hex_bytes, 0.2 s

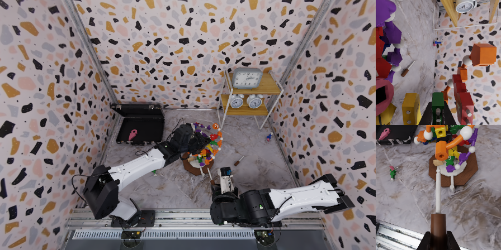R 128 673 215, -32 67 67, 95 23 23, 16. L 113 631 419, 80 40 44, 40 -91 9, 11. Camera 879, 2 77 64, 100 -2 0

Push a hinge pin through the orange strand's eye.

81E839818826810800DAF800800800800800800FFF
